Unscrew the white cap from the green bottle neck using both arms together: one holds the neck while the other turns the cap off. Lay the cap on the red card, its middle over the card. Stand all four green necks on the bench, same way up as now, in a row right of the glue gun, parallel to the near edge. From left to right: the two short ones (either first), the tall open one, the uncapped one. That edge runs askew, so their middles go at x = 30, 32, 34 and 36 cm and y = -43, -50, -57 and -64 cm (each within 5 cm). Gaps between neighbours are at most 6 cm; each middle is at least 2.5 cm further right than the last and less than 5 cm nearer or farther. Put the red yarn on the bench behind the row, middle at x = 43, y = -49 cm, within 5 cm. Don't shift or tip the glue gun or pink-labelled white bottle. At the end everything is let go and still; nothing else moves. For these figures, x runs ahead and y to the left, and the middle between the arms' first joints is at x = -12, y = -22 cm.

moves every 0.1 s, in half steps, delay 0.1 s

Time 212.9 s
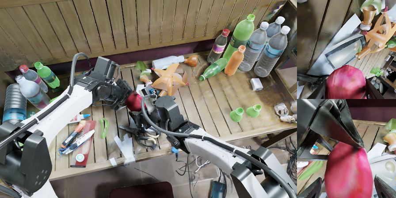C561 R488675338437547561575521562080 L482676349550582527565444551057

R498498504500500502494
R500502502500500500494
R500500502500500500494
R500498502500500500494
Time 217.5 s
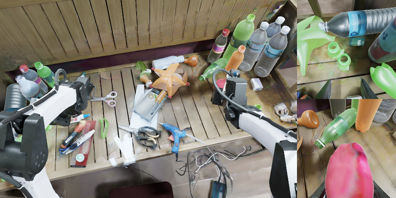C561 R578686363517563576597501477056 L400683330422562498496497600044

R510556497500512496500 L483516494487502509500
R507552495498508498500 L485516492487500509500
R505536495498506498500 L485516492487500507500
R504522496498506498500 L487516494489500507500
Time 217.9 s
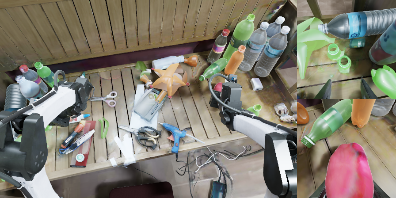C561 R580693363520562575596501473056 L399683330421561498496498600044

R504512498500506498500 L489512495491500505500
R504510498500506498500 L493506495494500503500
R504512498500506498500 L494504497
R504510498500506496500 L498502498
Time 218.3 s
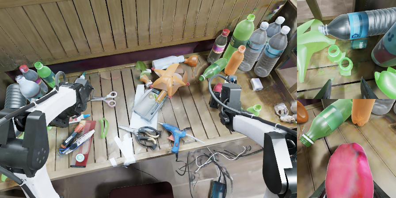C561 R580694363521562576596501473056 L397685329420559496496502600044

R502510496498506498500 L500502498
R502508496
R502506496
R502506498
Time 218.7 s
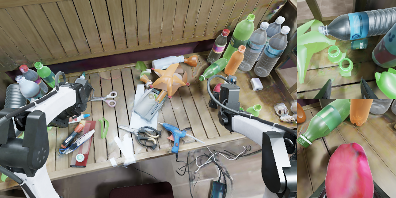C561 R580695363523562575596500471056 L397685329419559496496502600044

R500506498
R500504498
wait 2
L488512499
L476524495
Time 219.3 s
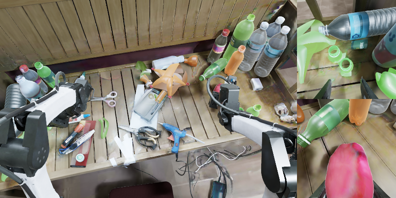C561 R580695363524562575595500470056 L397685329419559496496502600044

L462532494
L456532495
L458526497
L460522497
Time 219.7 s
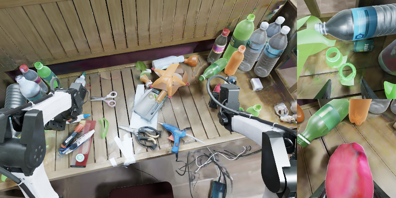C561 R580695363524562575595500470056 L391692328420560495495501600044

L474512499496504502500
L486502500496504502500
R500502500500498500524 L496498504498504502495
R500500500500498500524 L497496506500502502495
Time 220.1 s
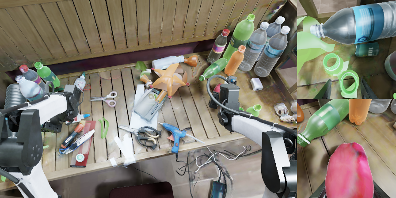C561 R580696363524563574595500470067 L388694327420560495496504600042

R498496502502498500512 L498496504502502502492
R500492504 L498496504502500502492
R500490504 L498496504502500500492
R500490504 L498496504502500500492
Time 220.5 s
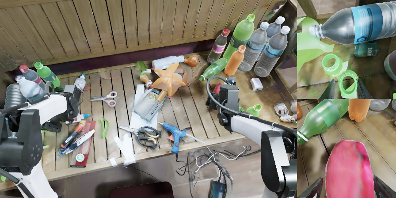C561 R580697363524563574595499470079 L388694327420559495497504600032

R500490504 L500496502502500500492
R500492504 L500496502502500500492
R498492502 L500496502502500500492
R498492502 L500498502502500500495
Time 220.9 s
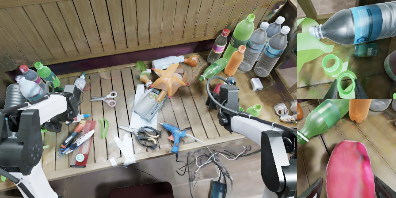C561 R580696363523563574596500471079 L387694327419559495497504600025

R500492502 L500498502502500500495
R499476494 L502486504502500500506
R495460487 L505476505
R493426477 L509456509
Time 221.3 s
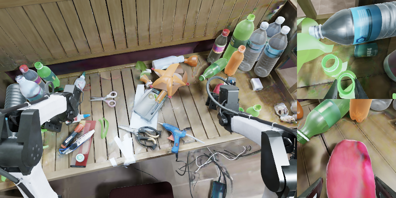C561 R580697362523563574596499471079 L387694327419559495497504600025

R489392473 L512438518
R488362462506500501500 L515406530512500499500
R489350452 L515380530514500500500
R524372430500500502500 L542382533518522498500
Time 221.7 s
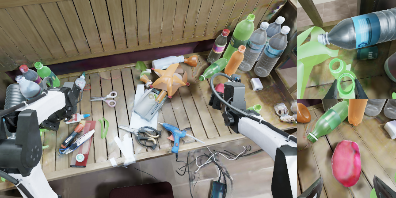C561 R579681354522566572596498472079 L387684327419558491496511599025

R556398416496498504500 L570398534518544498500
R580428403487494507500 L600432524508570497500
R595452394483492506500 L607468511498582500500
R587460395481486508500 L609490499487590505500
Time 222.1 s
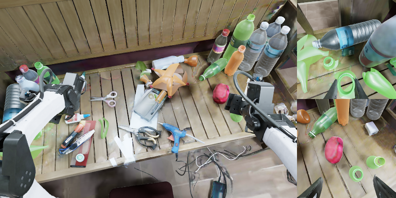C561 R592667337521572566596498471079 L400671333422558523524495597025

R581462395481482508500 L611498497481594506500
R569462407485480508500 L619500498481596508500
R559458422489480507500 L625502501481598508500
R542456451498480504500 L637506500481600508500
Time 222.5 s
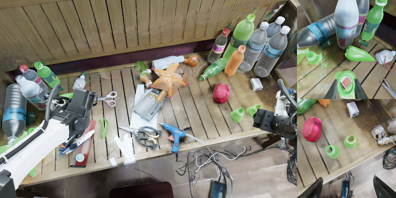C561 R606665317515583554596500474079 L418670335439556556565496576025

R532450471504482500500 L647510499483602508500
R513456491506486499500 L663510501485602506500
R504462502508490497500 L671510498487602507500
R499466508508494497500 L680510497489598505500
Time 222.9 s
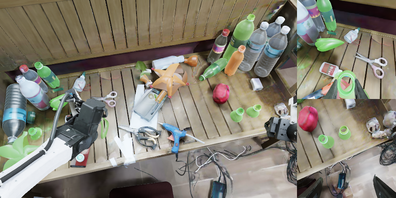C561 R610663313511584553598501479079 L438671337466557575591500542025

R501468506508498499500 L682510495492596503500
R503468506506498499500 L684512493492594503500
R503470506506500499500 L686516492492592503500
R503474506506500499500 L694506495494590501500
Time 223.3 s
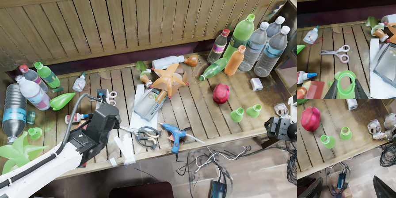C561 R610661314510583555598501481079 L467674337504560580600504493025

R502486502 L701490499498590498500
R502494500 L702486495498586496500
L701488489499582494500
L699488485499572494500
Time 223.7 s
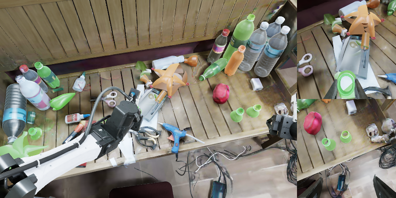C561 R610659314510582556598501481079 L491675339530561573591505459025

L697488483501566492500
L696488481501558492500
L692492476499552492500
L688494474499544494500
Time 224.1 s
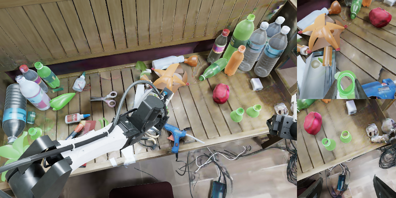C561 R610659314510582556598501481079 L523677339551561561574504433025

L685496471499538494500
L683498471499536492500
L681498471499534492500
L676504472499532494500
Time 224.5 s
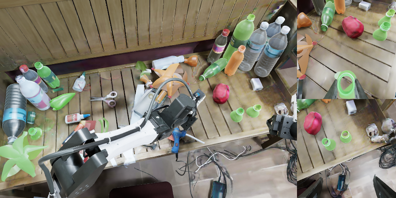C561 R610659314510582556598501481079 L547678338559560553565504424025

L672510472499532494500
L638530478499526494500
L603550484497520494500
L568556488496514496500
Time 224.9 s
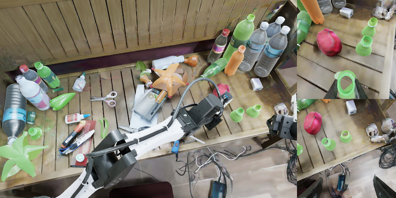C561 R610659314510582556598501481079 L572684339565559547556504417025

L554552488496512496500
L542540483496512496500
L537528480497512494500
L531512477497512494500
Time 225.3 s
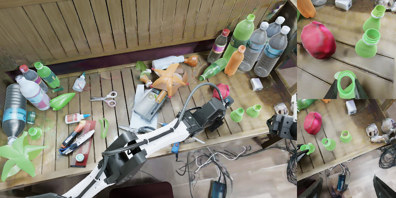C561 R610659314510582556598501481079 L575694340565560546556504417025

L529504475497512494500
L527504475497510494500
L525504475496510496500
L525504475496510496500
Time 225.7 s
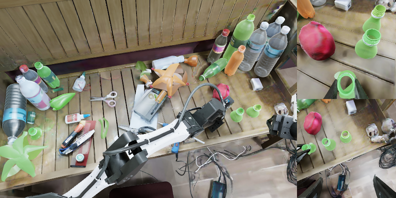C561 R610659314510582556598501481079 L575694341565560546555504417025

L525504475496512496500
L523502475496510496500
L517502478496508498500
L510504485
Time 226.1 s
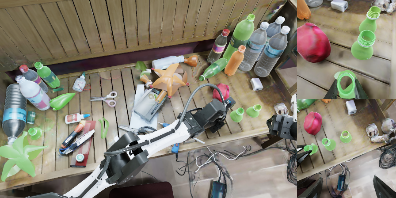C561 R610659314510582556598501481079 L578694339568559544553502415025

L505502495
hold
L498502504
L496502504
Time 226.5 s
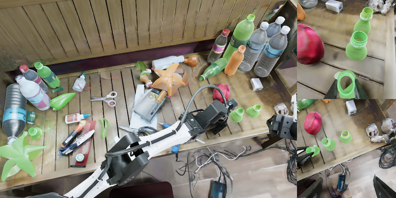C561 R610659314510582556598501481079 L579694337569559542551501414025

L496502502
L496502502
L496502502
L496502502
L496502504
L496502502
L496502502
L496502502
L496502502
L498502502
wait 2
L498502502500500500520
L498502500500500500520
L500498500502500498511
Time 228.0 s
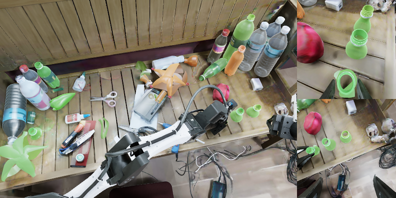C561 R610659314510582556598501481079 L579694337569560542551501414043

hold
L502496502
L504488502
L498470500
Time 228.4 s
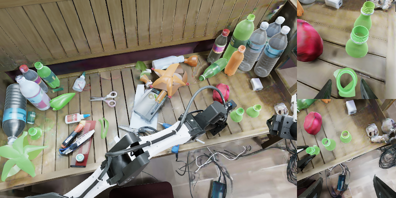C561 R610659314510582556598501481079 L579695337568560541551501414044

L494456497
L483422492
L477380487
L449342486505494493500
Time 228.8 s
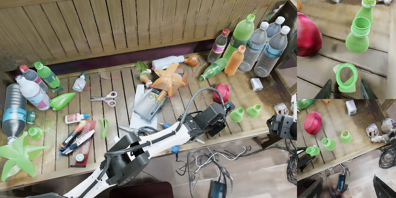C561 R610659314510582556598501481079 L576697335566563540551501414044

L427322487505490491500
L390356497503478494500
L364400506500468496500
L342444522498460500500
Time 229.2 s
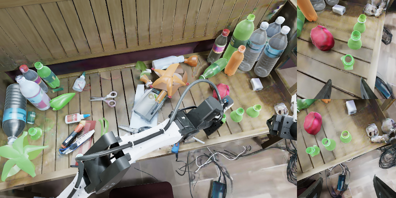C561 R610659314510582556598501481079 L561675330565563544555502417044

L333466533496454504500
L333464533496452502500
L337454529498452498500
L338450523500450496500
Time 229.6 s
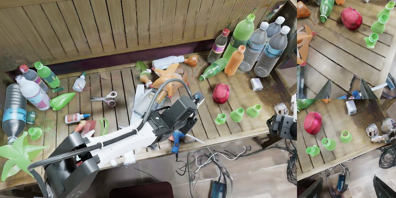C561 R610659314510582556598501481079 L534676333550568553572502430044

L337452519500446496500
L335460513500438496500
L332468508498432498500
L328474504498424496500
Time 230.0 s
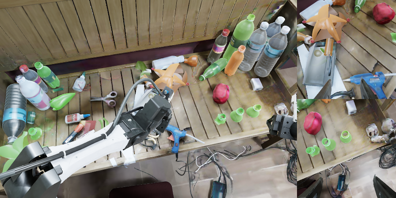C561 R610659314510582556598501481079 L508672334533570563588502452044

L326474504501416494500
L327474500503408492500
L329474496505400493500
L333476495507396491500
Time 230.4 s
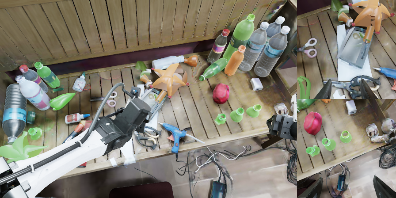C561 R610659314510582556598501481079 L484672332508573567599503485044

L335476495509394491500
L337476495511394491500
L341472496513396489500
L349464498519396490500
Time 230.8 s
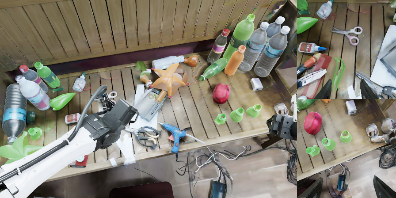C561 R610659314510582556598501481079 L453674327468577556591509540044

L355458501521398490500
L357458501523398491500
L355470499519400494500
L351480497516402498500
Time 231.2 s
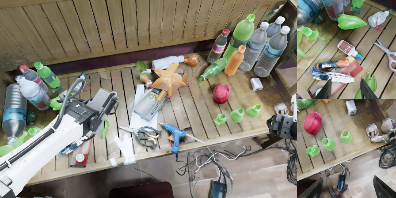C561 R610659314510582556598501481079 L428671324445576533558507581044

L350484494514406500500
L352502495512418501500
L356518495512430501500
L379544498508454503500
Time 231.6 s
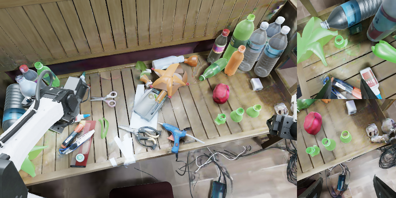C561 R610659314510582556598501481079 L405672321436577508519505598044

L405562501506472503500
L437564491496490504500
L455556485488498503500
L475530489490502503500
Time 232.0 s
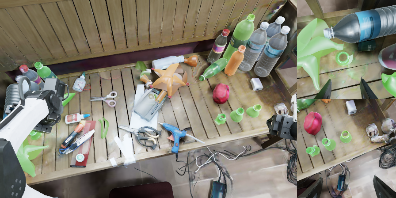C561 R610659314510582556598501481079 L391681322436577502502499600044

L485516490492502503500
L491506493494500503500
L491504493
L491504493
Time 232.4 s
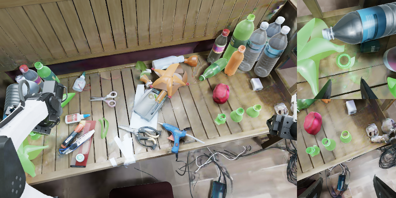C561 R610659314510582556598501481079 L389684321436576501503501600044

L491502493
L493502495
L495500495
L495498495
L496498498
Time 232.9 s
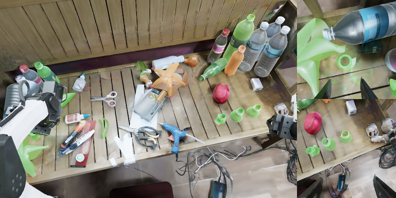C561 R610659314510582556598501481079 L388685321435576500502503600044

L496498498
hold
hold
hold
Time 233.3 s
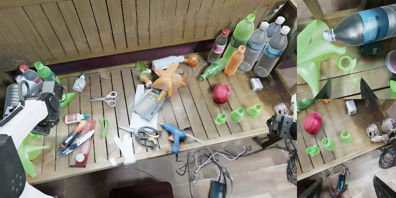C561 R610659314510582556598501481079 L388684321435576499502503600044

hold
L490514499
L478526497
L468538496
L466544496
L470542498
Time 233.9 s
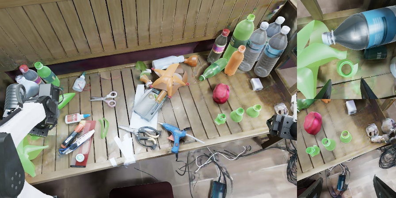C561 R610659314510582556598501481079 L384688320434575499501502600044

L472538499
L486524500
L496514502
L504506504500504496495
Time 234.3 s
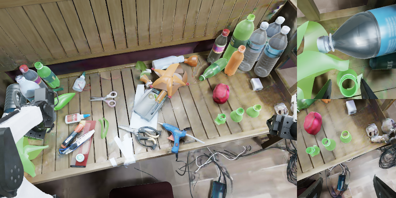C561 R610659314510582556598501481079 L379694319434575498501504600044

L503504506502502496495
L503504506502502496492
L503504506504502496492
L504504504502500496492
